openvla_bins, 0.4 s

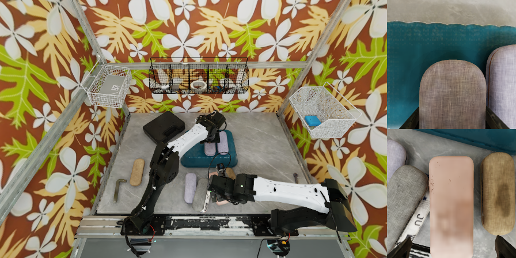R 134 281 740, -9 29 95, 97 -20 15, 92. L 94 61 920, 11 27 96, 99 -7 -9, 63. Camera 864, -1 -64 -77

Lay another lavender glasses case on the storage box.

128 128 128 128 128 128 253 128 128 128 128 128 128 126
